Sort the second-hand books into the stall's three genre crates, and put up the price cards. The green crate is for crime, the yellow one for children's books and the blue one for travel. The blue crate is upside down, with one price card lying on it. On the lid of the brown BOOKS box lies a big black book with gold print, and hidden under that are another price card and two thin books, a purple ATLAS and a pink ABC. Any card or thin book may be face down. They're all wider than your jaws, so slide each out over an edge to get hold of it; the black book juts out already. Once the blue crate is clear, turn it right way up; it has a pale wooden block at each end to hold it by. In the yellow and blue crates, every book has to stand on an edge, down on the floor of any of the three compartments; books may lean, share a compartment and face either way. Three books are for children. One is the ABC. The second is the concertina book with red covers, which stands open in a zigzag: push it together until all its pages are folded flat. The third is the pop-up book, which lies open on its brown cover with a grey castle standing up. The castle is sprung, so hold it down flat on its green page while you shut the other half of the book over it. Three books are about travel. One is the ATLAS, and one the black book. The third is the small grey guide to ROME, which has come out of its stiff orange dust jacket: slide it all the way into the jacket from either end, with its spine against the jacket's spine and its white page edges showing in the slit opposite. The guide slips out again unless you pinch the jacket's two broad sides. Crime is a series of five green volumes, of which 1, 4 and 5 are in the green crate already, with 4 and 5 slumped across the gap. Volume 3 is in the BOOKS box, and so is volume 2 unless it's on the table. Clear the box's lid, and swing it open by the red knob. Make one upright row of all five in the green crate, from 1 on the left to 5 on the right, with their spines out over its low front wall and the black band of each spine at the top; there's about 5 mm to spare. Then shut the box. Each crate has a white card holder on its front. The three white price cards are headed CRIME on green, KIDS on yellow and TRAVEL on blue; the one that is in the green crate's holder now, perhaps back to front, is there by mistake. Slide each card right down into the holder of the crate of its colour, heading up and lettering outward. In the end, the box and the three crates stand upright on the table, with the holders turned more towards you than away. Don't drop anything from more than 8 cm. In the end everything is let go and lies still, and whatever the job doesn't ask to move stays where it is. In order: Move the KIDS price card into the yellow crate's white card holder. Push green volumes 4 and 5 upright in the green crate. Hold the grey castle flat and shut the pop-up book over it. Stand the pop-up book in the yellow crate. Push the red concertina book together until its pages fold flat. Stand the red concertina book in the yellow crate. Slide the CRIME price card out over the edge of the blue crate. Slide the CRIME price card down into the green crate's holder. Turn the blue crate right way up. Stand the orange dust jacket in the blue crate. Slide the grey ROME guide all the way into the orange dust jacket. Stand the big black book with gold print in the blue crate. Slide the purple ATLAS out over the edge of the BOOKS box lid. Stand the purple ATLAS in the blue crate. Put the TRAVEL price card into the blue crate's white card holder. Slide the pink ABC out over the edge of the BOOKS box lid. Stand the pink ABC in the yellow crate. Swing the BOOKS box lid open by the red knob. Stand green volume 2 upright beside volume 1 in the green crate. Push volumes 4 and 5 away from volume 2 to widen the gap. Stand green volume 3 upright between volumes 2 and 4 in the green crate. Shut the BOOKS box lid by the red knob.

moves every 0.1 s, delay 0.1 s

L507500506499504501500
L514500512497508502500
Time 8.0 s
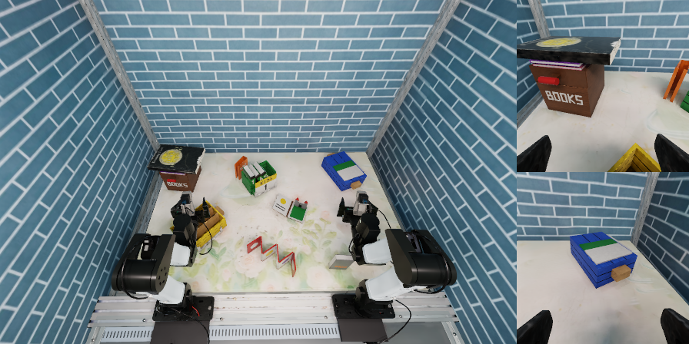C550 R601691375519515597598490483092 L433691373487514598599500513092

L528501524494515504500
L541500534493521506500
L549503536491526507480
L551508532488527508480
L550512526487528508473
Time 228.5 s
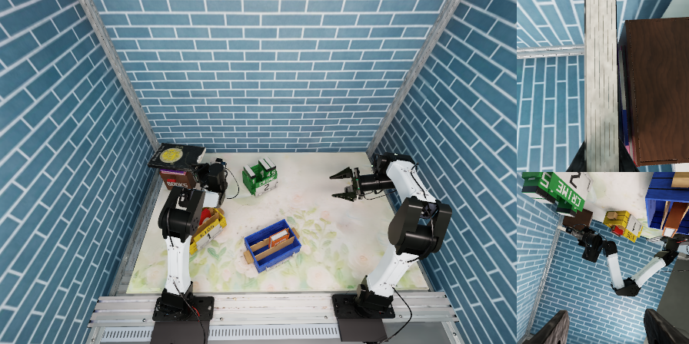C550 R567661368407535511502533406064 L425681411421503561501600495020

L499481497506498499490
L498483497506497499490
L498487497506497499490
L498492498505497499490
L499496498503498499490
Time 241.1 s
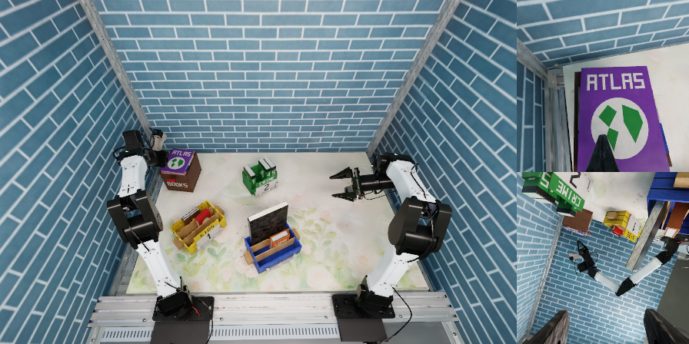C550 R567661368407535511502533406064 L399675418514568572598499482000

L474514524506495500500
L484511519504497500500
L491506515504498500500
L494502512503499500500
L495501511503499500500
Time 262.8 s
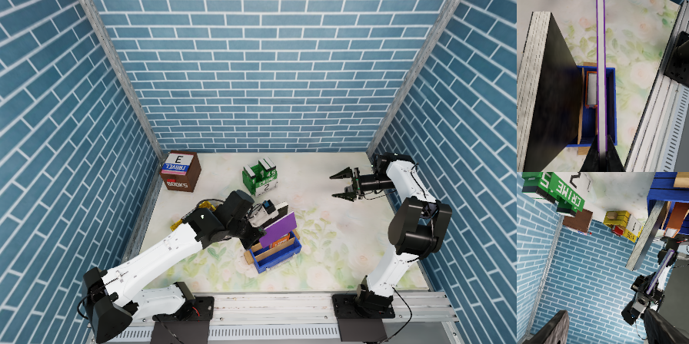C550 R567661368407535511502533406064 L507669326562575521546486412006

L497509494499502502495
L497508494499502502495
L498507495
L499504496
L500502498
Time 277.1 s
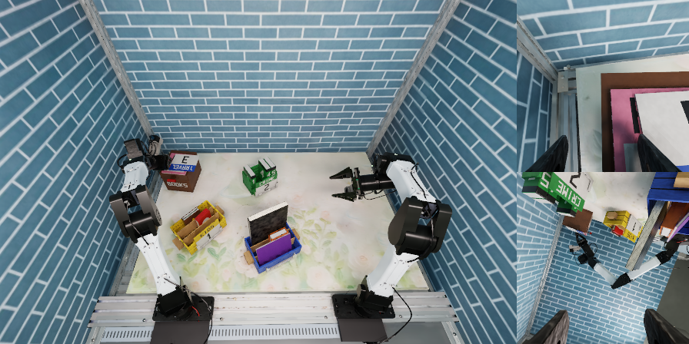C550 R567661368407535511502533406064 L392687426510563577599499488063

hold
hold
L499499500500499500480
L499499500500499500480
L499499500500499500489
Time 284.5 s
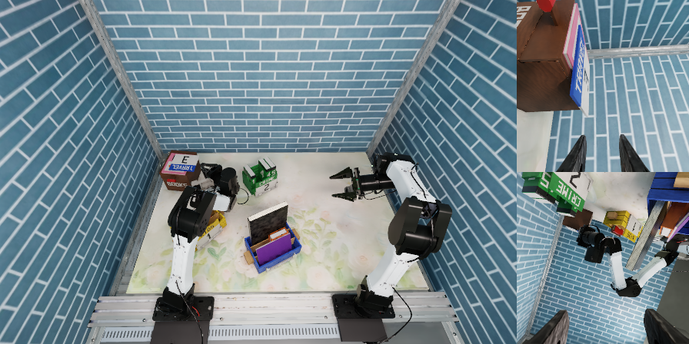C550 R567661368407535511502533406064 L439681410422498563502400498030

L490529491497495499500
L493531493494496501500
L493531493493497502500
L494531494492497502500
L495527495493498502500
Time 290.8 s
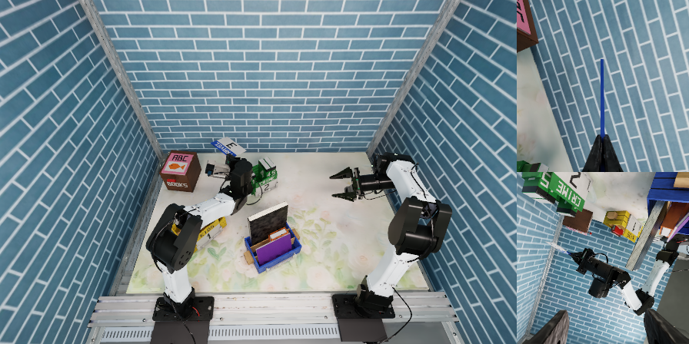C550 R567661368407535511502533406064 L474656403466505594531406516004

L571487458491535519497
L568487454494535518497
L566487451496536517497
L560490449497535516497
L555491448499533516497
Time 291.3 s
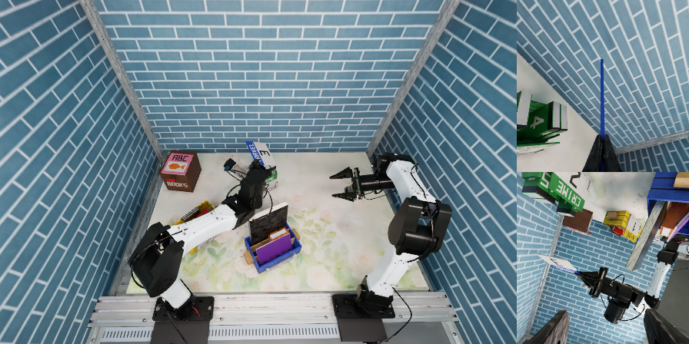C550 R567661368407535511502533406064 L502647386509509599551414503004

L547496449500531516497
L542500450500529516497
L535506452501527517497
L531508453501525518497
L526513452502525520497
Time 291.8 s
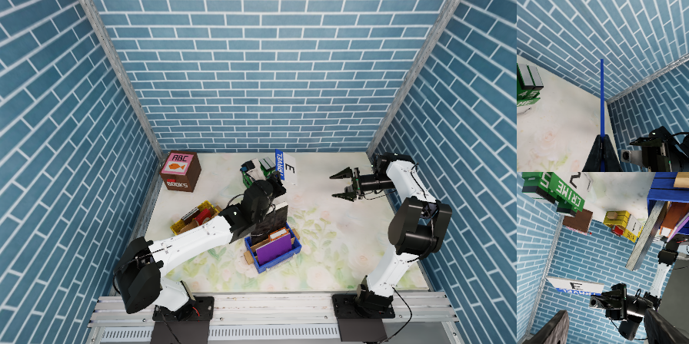C550 R567661368407535511502533406064 L519643367543514589562423483004

L524516451503525521497
L520522449504526524497
L518527447505526526497
L513534445506528529497
L509540443506529531497
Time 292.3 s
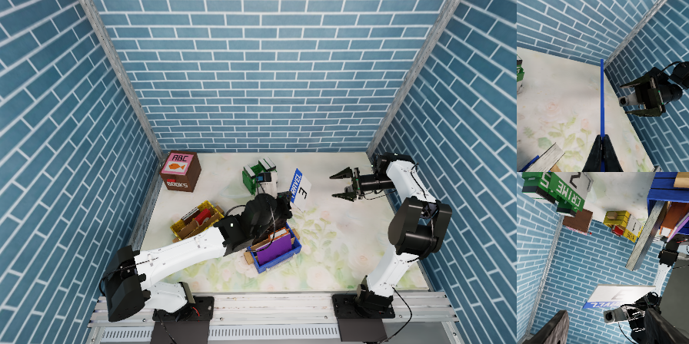C550 R567661368407535511502533406064 L528648348563526573570441460004

L503547442507531533497
L499551441508532534497
L492555444509532534497
L488555448509531533497
L485548458508527528497
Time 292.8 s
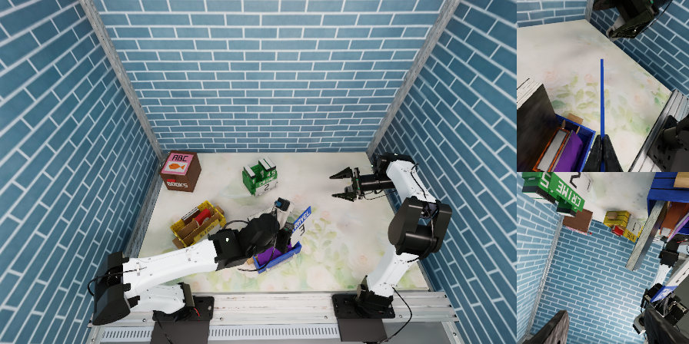C550 R567661368407535511502533406064 L529664327572549550567473431004

L485541467507523524497
L484536475506519520497
L483535478506517518497
L483532484505514515497
L484528488504512513497
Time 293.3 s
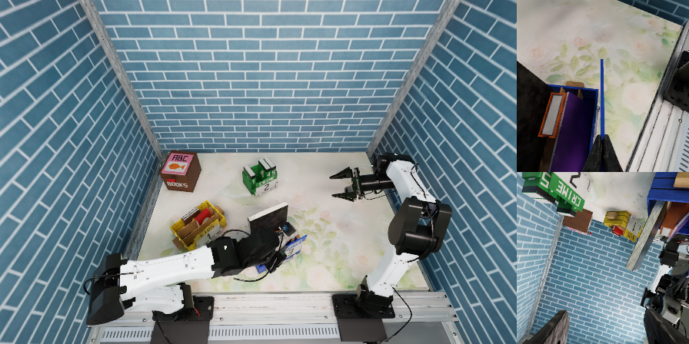C550 R567661368407535511502533406064 L523678316565566537552495415004

L490518493503508508497
L495510495502506504497
L498505496501504502497
L499504497
L499504497
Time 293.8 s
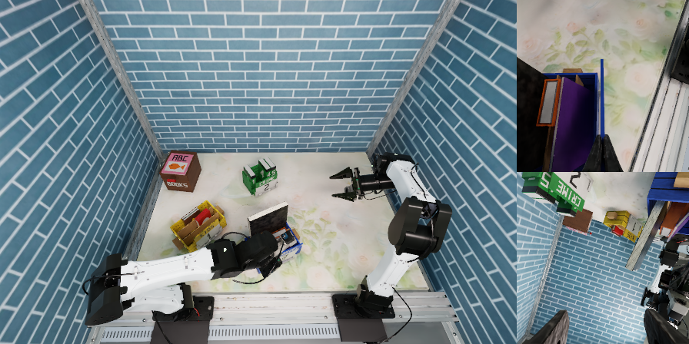C550 R567661368407535511502533406064 L520683315562571534546502411004

L499503497
L499503498
L500501499
hold
hold
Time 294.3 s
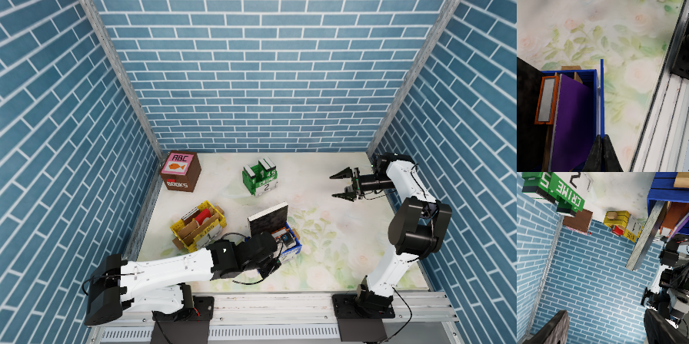C550 R567661368407535511502533406064 L519684314561572533545503410004

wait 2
L500503503
L500507506
L499511506
L499511507
L501508505
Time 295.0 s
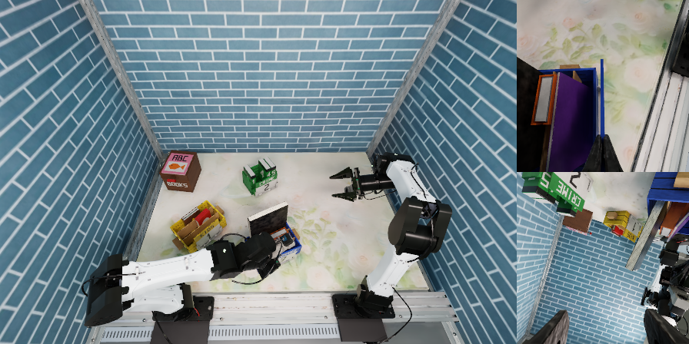C550 R567661368407535511502533406064 L519685314562572532544502410004

L502507504
L502508504
L501509504
L500508504
L501505504
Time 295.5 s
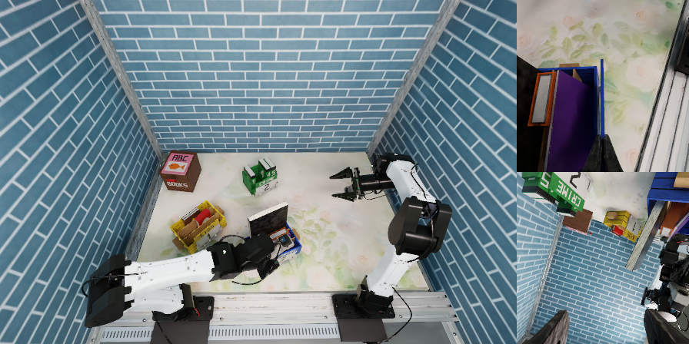C550 R567661368407535511502533406064 L519688315563571532544503410004

L501504506
L500505509
L499505507
L500504504
L500503501
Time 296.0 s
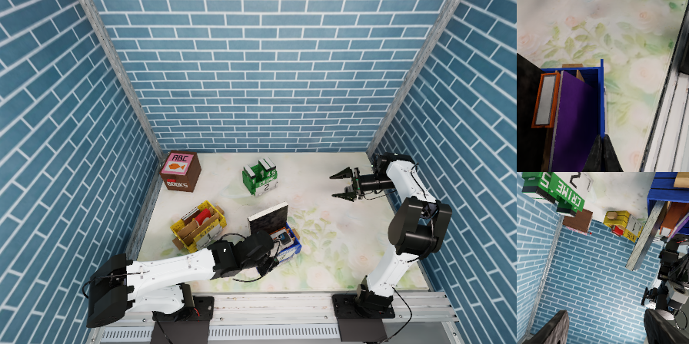C550 R567661368407535511502533406064 L519689317563571533544502410004

L500503502
L500503502
L500503502
L500503502
L500502501
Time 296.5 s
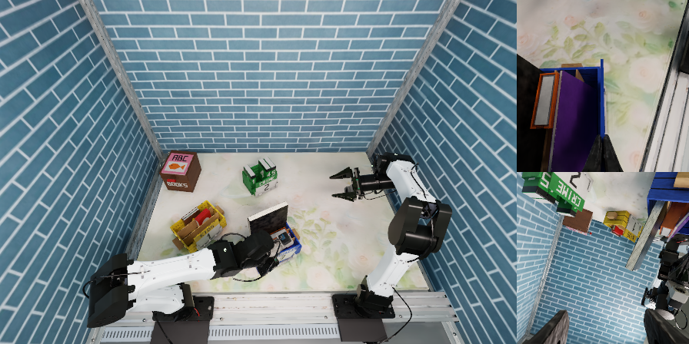C550 R567661368407535511502533406064 L519689317563571532544502410004

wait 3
L503499502
L505499504
L506499504
L509495505
L511492506
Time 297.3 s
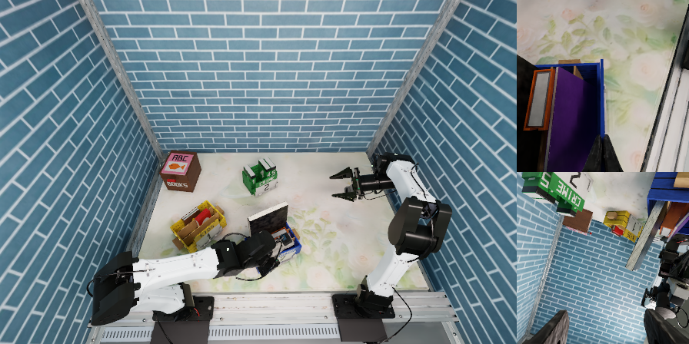C550 R567661368407535511502533406064 L519692317561573531544502410004

L511490506501499497497
L509488505502499496497
L507487504502499496497
L506488504502499497497
L505489503501499497497
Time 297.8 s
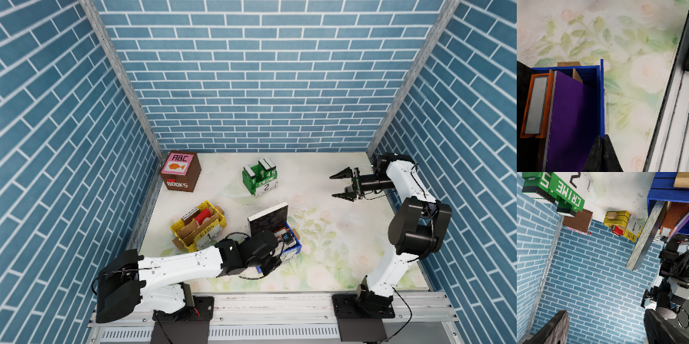C550 R567661368407535511502533406064 L521692318561573531544502410004

L505489503
L504491503
L502494502
L502495502
L502496501
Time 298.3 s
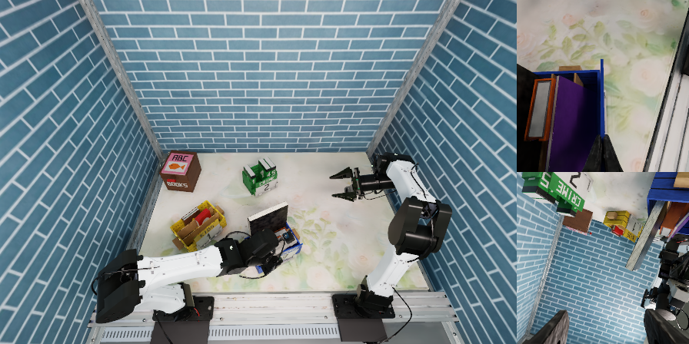C550 R567661368407535511502533406064 L521690318562572532544502410004

L501497501
L501497501
L501497501
L501497501
L501497501
L501497501
L501497501
L501498501
L501498501
L501498501
L501498501
L500499501501501498497
L499499500502501497497
L498501500502501496497
L497503498503501495497
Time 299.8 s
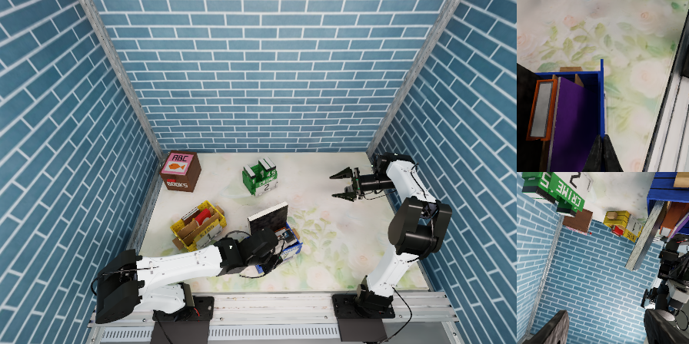C550 R567661368407535511502533406064 L521690319563571532544501410004

L496506498503501495497
L496508498503502495497
L496508498503502496497
L497508498503502496497
L497508498503502496497
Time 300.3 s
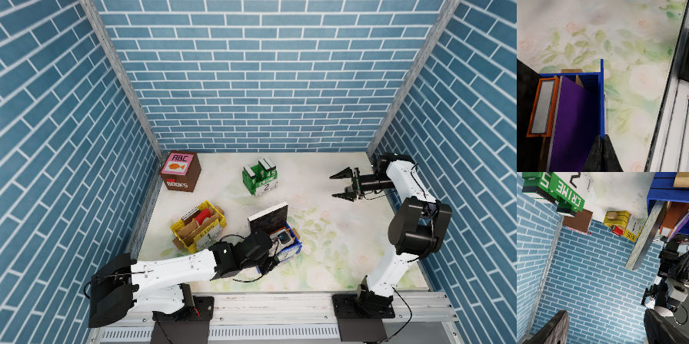C550 R567661368407535511502533406064 L520690318567566533544500410004

L497509498504502496497
L497510498504502496497
L497510497504502496497
L496510497503502496497
L496511497503502496497
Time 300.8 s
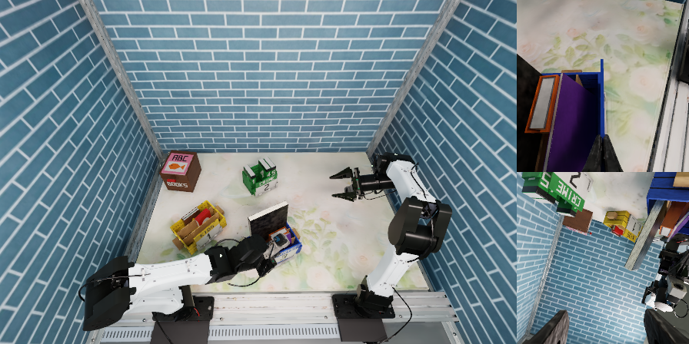C550 R567661368407535511502533406064 L519691318571561535544500410003

L496511496503502496497
L496512496504502497497
L497512496503502497497
L496512496503502497497
L496512496503502498497
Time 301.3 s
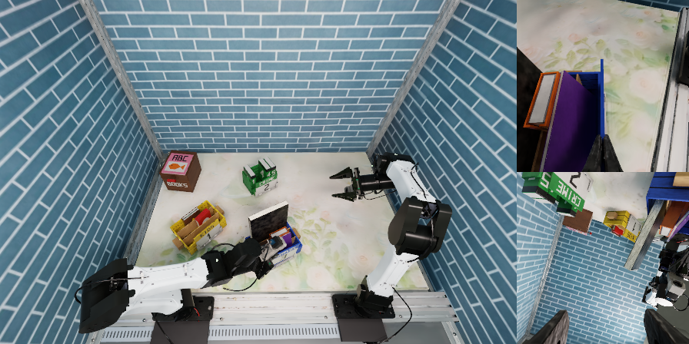C550 R567661368407535511502533406064 L518693317574556537545500411003

L496512495503502498497
L497511496502502499497
L497510496
L497509496
L497509496
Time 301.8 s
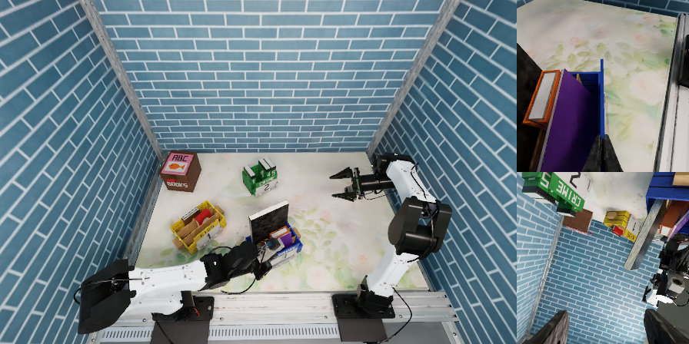C550 R567661368407535511502533406064 L517693317576552538545500411003

L497509496
L498509496
L498508496501502503497
L498507496500502503497
L498507497500501503497
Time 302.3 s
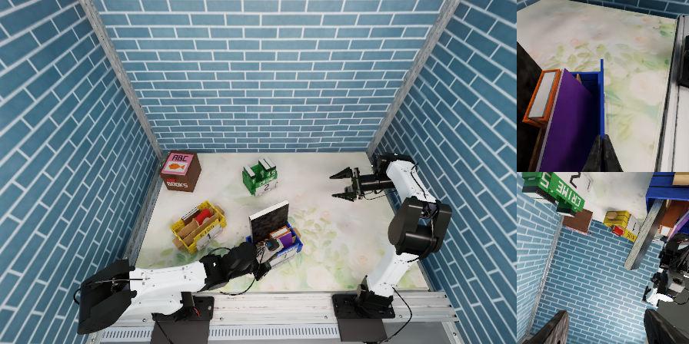C550 R567661368407535511502533406064 L517694317577551538545500410003

L498507498500501503497
L498507498500501503497
L498507498500501503497
L498507498500501503497
L498506498499501503497
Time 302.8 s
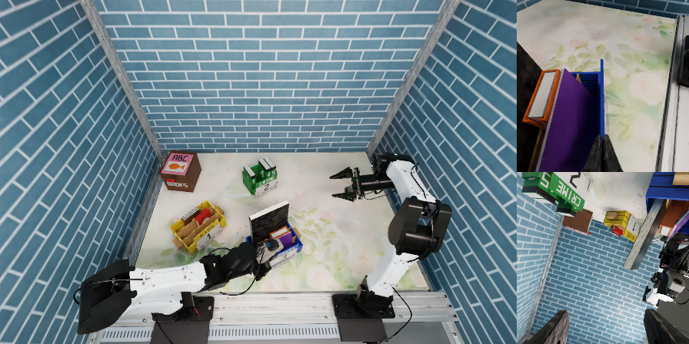C550 R567661368407535511502533406064 L517694317577551538544500410003

L498506498499501503497
L498506498
L498506498
L498506499
L498506499
L498506499
L498505499
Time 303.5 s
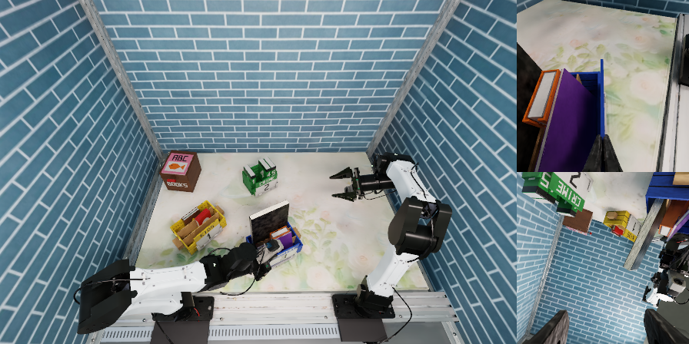C550 R567661368407535511502533406064 L517694317577551538544502410003

L498503499
L498502499
L498502499
L498502499
L498502499
hold
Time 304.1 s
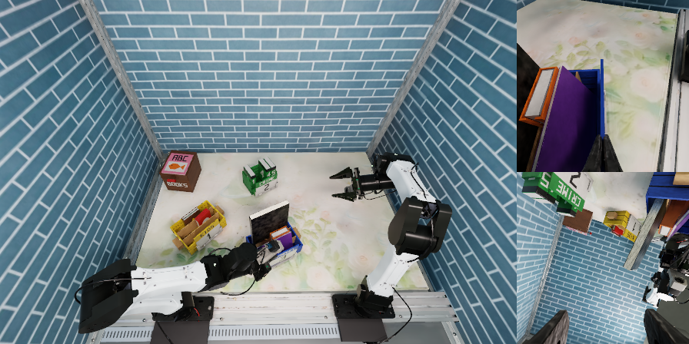C550 R567661368407535511502533406064 L517695317577552538543502410003

hold
hold
L498502500499499499497
L499503501
L499504502499499497497
L499506501499499496497
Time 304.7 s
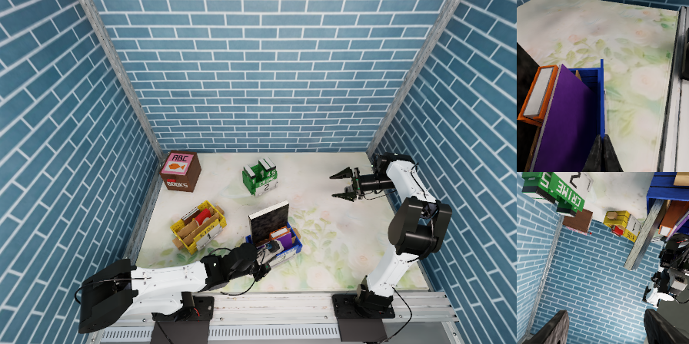C550 R567661368407535511502533406064 L517696317576553538543502410004

L500508501499500495497
L500508502499499495497
L500508502499499496497
L501507502500499496497
L501504502500499496497
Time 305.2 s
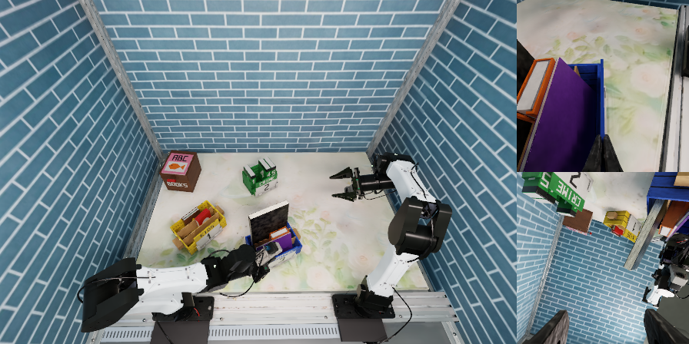C550 R567661368407535511502533406064 L516699317577552537543501410004

L501503502500499496497
L501503501499499497514
L501503501499499497511
L502502502499499497508
L504493503501499495500
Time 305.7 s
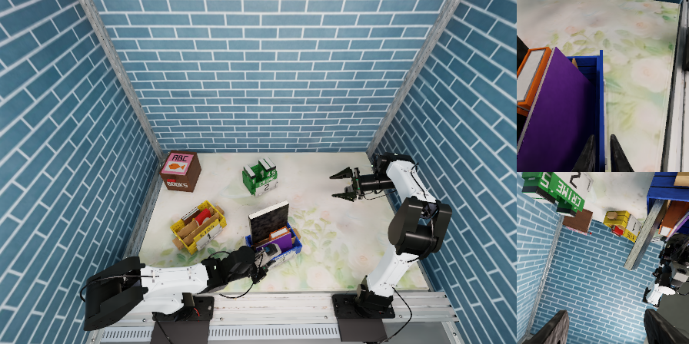C550 R567661368407535511502533406064 L515702316576554536543501410014

L506487504502499493500
L507486505502499493500
L503485503502499494500
L498486500502500495500
L491485495502500497500
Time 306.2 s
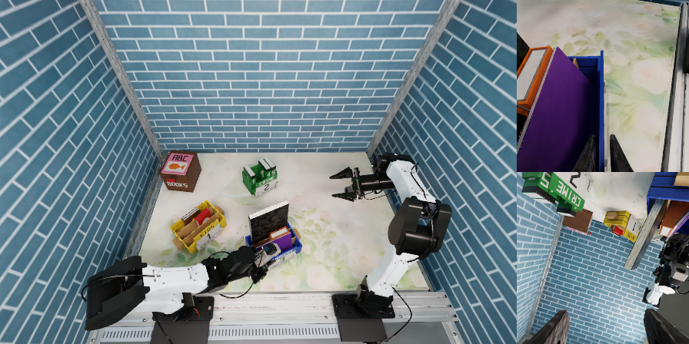C550 R567661368407535511502533406064 L515701316577552537544500410014

L487487493
L488492494
L488499493
L488504493499500504500
L488503493499500504500
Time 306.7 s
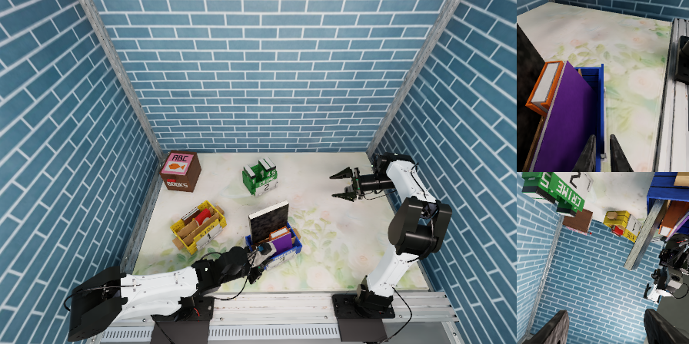C550 R567661368407535511502533406064 L512695315580547538544499410014

L489501494499500503500
L492502496499500503500
L492502496499500503500
L491502495499501503500
L492501495
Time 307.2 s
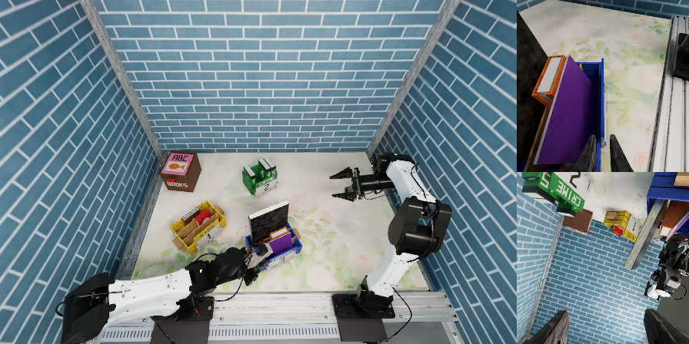C550 R567661368407535511502533406064 L509695314579548538544499410014

L494501496
L496504497
L497505498
L498504498
L498503498
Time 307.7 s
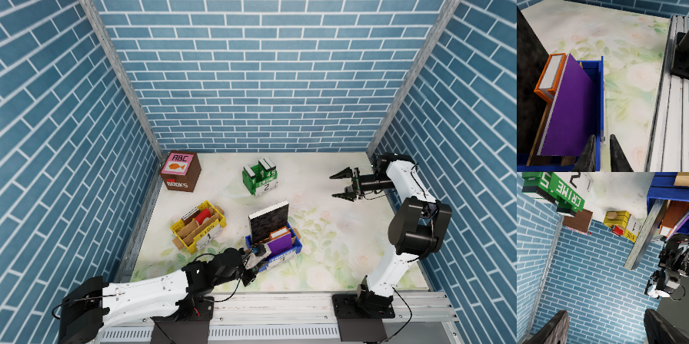C550 R567661368407535511502533406064 L508694313579549537544499410014

L498502498
hold
hold
hold
hold
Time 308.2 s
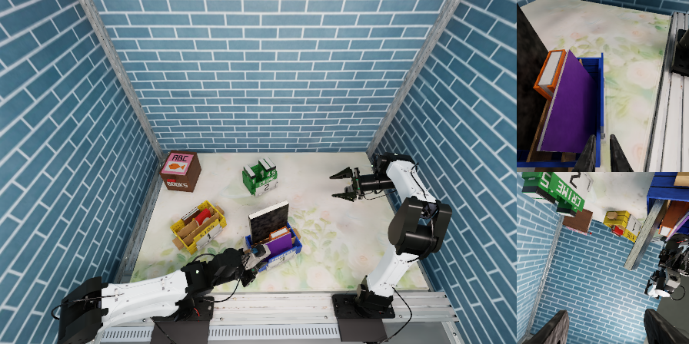C550 R567661368407535511502533406064 L508695313578550537544499410014

L503491505501499499500
L505482510502499497500
L511462519504498494500
L516442528506498490500
L518428533507498488500
L515427534508498488500
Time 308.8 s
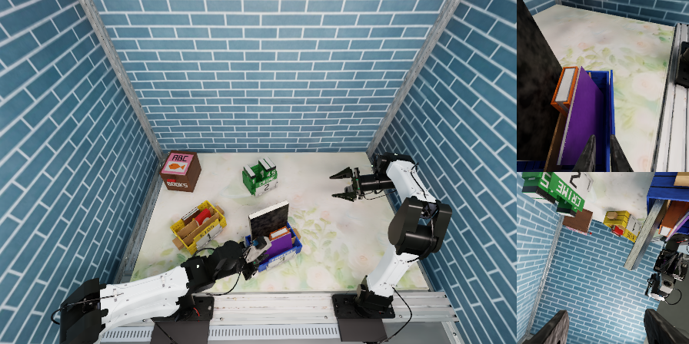C550 R567661368407535511502533406064 L510686319579545541547499412014

L509433534508498491500
L505439534507498493500
L499447540506496496500
L494452544505494499500
L484467553502491503500
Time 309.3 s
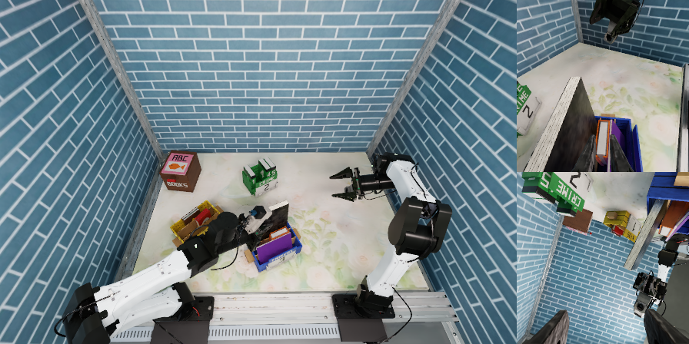C550 R567661368407535511502533406064 L511662335580533551554501416014

L476478559499488506500
L466495564495485509495
L461506564493484511495
L455512561491485511500
L451513559490485510500
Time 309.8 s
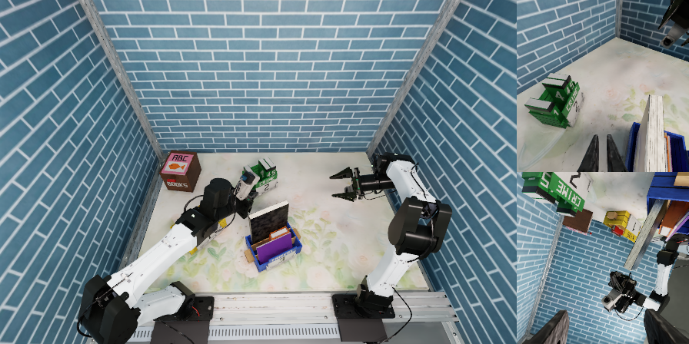C550 R567661368407535511502533406064 L498658361563542566571503430009

L447510556491486508500
L446508554491486507500
L444507551492487505500
L442507551493488504500
L439507548493489503492
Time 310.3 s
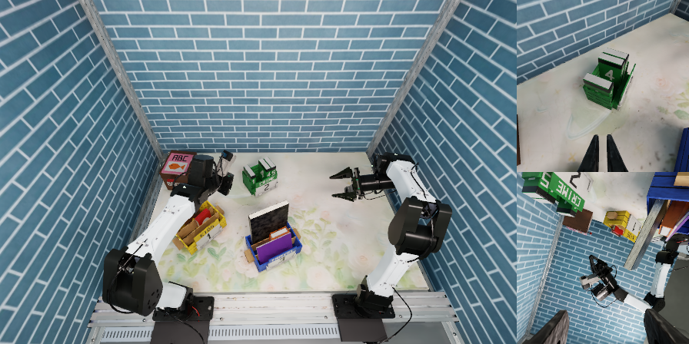C550 R567661368407535511502533406064 L473664384541556572586503449009

L437507546494490502492
L436507543495491501500
L435508540496491500500
L434509538497492499500
L433509536498492499500
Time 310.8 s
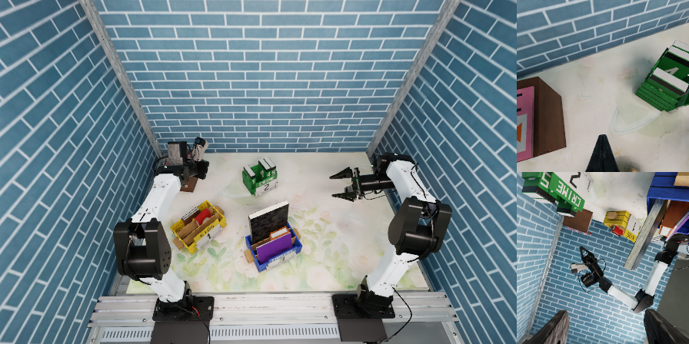C550 R567661368407535511502533406064 L444668402526563573594501466000

L431509533500493499500
L429509531501493499500
L428510528502494500500
L427512527502494500500
L433515523502495500500
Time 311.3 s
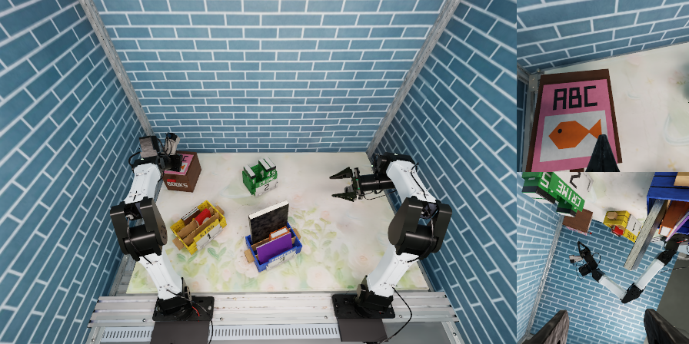C550 R567661368407535511502533406064 L413674413515564575598500481000

L439518521502495500500
L457518516501497500500
L471515514501499500500
L486506511
L494499510503502500500
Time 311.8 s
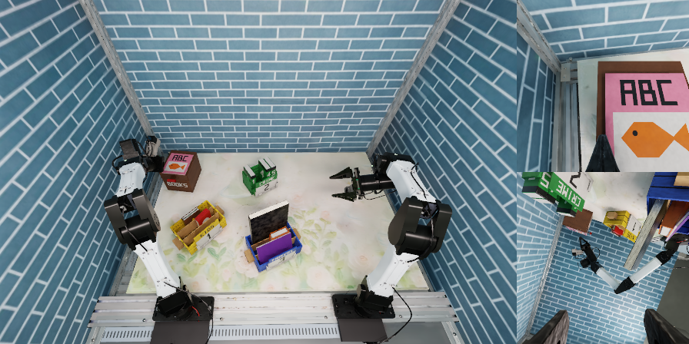C550 R567661368407535511502533406064 L392682418508566575599499490000

L498496508504502500500
L497496508503501500500
L497497507503501500500
L497497507
L497498506
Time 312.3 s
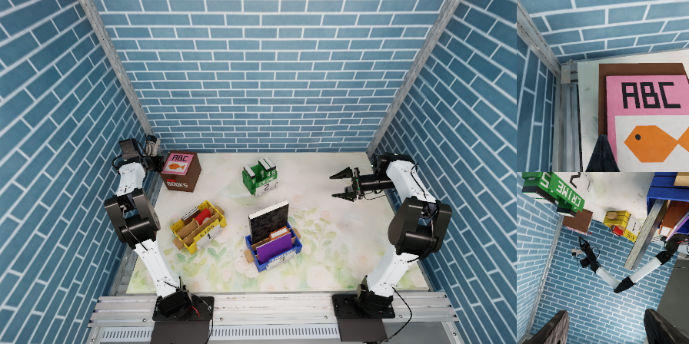C550 R567661368407535511502533406064 L392682419509565576599499489000

L497499504
L498501502
hold
hold
hold
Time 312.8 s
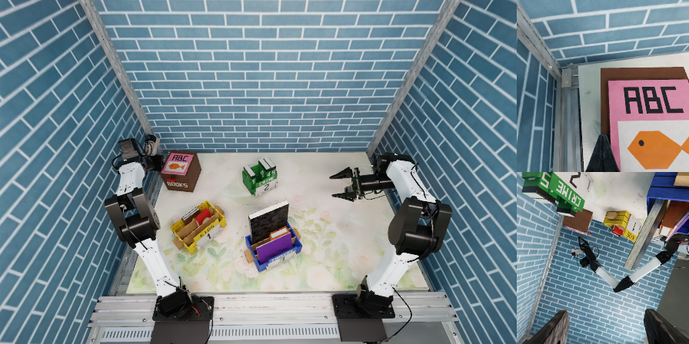C550 R567661368407535511502533406064 L391682420509563577599499488000

hold
L501505504
L502509508
L502511509
L503511508
L503508507
L503506507
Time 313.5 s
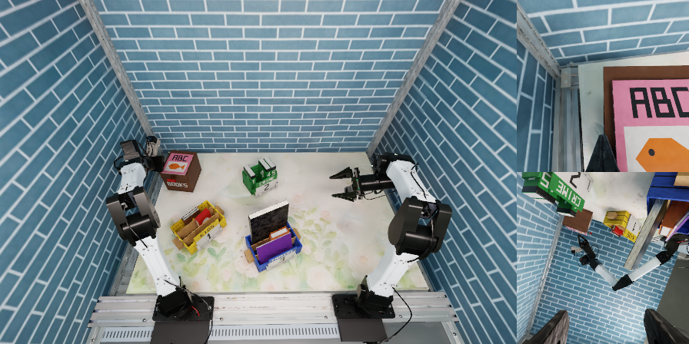C550 R567661368407535511502533406064 L390686422510563577599499488000

L503504507
L504506505
L505508504
L505507502
L506507501
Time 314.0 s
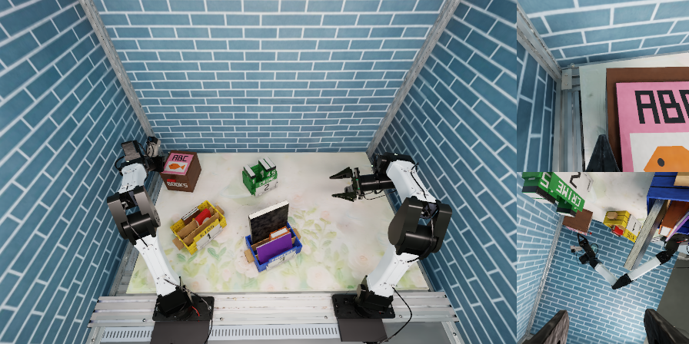C550 R567661368407535511502533406064 L390687424509562578599500488000

L506508500
L506509499
L506510499
L505510498
L503509498
